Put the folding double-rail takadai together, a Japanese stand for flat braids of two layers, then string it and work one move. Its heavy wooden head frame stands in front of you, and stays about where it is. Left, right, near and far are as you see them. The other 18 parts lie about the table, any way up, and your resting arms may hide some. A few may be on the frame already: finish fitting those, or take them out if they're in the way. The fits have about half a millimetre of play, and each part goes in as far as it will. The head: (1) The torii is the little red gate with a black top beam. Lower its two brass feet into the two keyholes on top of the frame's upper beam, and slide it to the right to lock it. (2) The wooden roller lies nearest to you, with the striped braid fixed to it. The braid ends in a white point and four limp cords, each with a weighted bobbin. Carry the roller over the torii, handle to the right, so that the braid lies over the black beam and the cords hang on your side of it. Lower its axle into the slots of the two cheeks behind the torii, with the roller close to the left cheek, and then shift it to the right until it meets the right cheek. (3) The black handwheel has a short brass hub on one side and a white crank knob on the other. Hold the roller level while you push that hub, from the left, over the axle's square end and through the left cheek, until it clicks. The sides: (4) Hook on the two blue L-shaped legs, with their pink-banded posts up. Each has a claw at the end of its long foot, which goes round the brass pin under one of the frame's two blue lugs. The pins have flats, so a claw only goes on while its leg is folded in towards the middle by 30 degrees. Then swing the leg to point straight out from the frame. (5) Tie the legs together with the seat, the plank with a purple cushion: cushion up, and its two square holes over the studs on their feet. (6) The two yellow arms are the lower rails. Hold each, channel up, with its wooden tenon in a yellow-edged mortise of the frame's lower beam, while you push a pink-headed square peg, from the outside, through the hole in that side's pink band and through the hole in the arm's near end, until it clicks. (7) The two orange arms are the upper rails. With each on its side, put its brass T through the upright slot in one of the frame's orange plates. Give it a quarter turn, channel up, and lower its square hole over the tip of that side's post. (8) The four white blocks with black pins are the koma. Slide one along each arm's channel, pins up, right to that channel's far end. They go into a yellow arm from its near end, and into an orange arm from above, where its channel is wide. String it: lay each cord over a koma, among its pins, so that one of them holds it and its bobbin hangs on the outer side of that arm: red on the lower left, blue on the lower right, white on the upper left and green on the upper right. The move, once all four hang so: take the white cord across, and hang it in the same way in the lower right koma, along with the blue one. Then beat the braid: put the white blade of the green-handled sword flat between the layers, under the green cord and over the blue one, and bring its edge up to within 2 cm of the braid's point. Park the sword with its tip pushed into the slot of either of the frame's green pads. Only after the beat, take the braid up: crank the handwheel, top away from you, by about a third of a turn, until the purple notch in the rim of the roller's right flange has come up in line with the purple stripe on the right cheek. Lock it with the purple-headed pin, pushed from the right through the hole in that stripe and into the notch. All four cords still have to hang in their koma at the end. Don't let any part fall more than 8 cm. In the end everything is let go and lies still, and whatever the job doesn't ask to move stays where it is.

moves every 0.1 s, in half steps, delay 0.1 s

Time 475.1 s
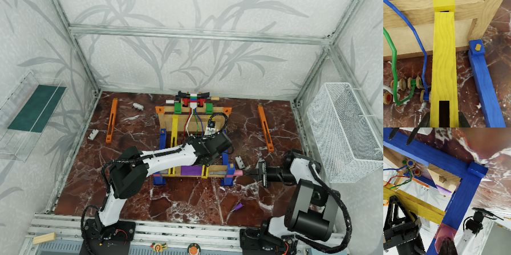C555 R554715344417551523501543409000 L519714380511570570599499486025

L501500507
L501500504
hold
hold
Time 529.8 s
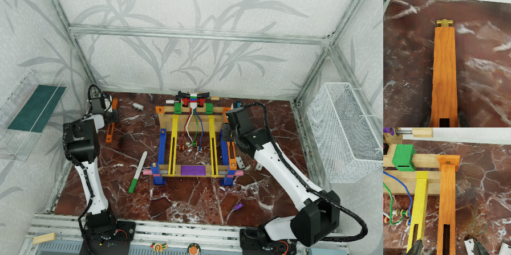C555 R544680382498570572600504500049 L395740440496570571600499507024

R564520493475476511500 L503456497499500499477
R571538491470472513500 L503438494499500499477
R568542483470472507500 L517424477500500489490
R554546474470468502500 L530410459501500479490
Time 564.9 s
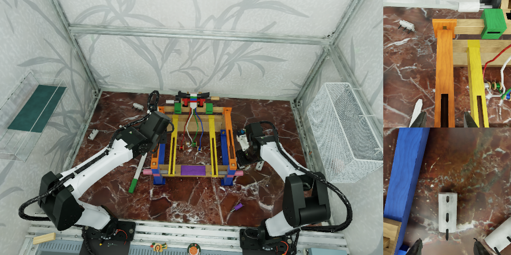C555 R558727366493597525596500527049 L465689381501569572600499500036

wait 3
R499518504
R497538511499500499500
R497538511
R497544511
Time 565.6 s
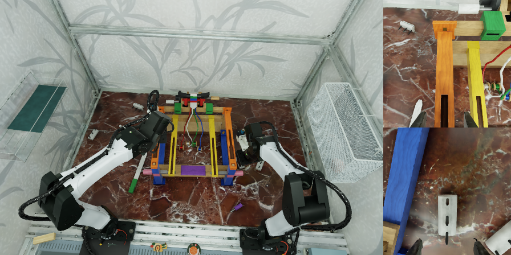C555 R558730366493597524596500527049 L465689381501569572600498500036

R499538513
R497534514
R499534513
R497530511
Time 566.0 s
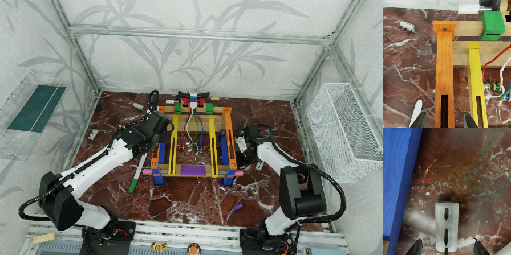C555 R558735368493597524596500527049 L465689381501569572600498500036

R499526510
R499520507
R500520506
R499522504
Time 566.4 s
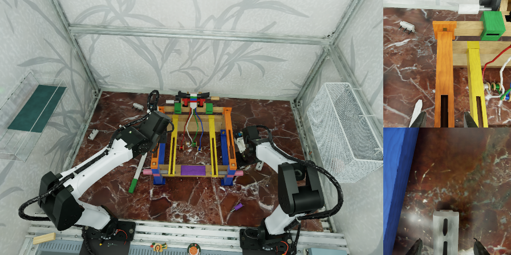C555 R558737369493597525596500527049 L465689381501569572600498500036

R499526504
R499526504
R499520501
R499514501
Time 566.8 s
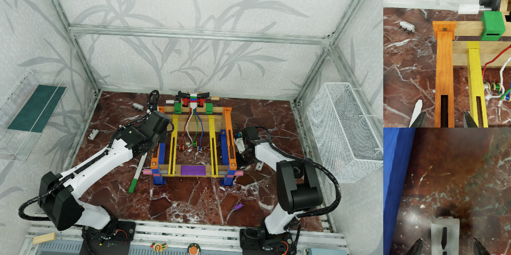C555 R558740370493597525596500527049 L465689381501569572600498500036

R500510500
R499508499
R500510497
R500510497
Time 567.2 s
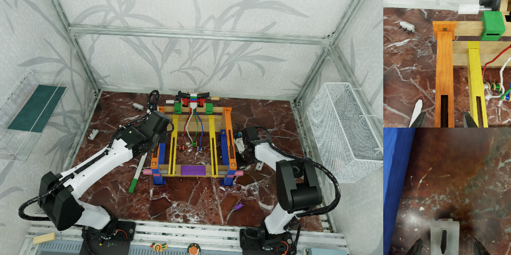C555 R558740370493597525596500527049 L465689381501569572600498500036

R500510497
R500510497
R500510497
R500508497
R499504499
hold
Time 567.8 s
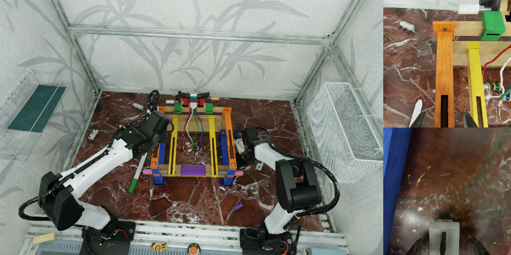C555 R558741370493597525596500526049 L465689381501569572600498500036

hold
hold
R497500500500502500460
R497500500500502500460
R499500499500502500468
